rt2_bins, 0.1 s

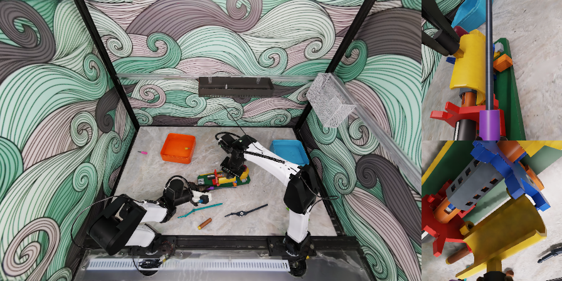R 273 -32 140, -4 18 -98, -54 -83 -13, 16. L 228 66 97, 45 -84 -30, -71 -13 -70, 13. Camera -135 54 887, 65 0 -76, 1 -100 1

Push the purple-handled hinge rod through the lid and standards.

0 128 128 128 128 128 128 255 128 128 128 128 128 128 255
